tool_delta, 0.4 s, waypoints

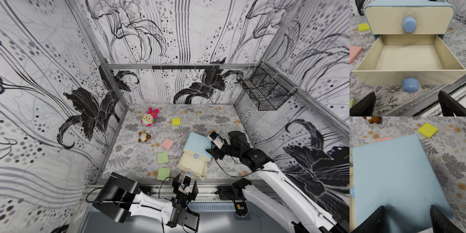R 217 619 272, -54 70 47, 66 0 75, 66. L 70 702 112, 38 39 84, 91 0 -42, 91. Camera 799, 0 77 64, 100 0 0

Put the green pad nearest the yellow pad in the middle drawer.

R475495511503491501501 L484447465513488494501
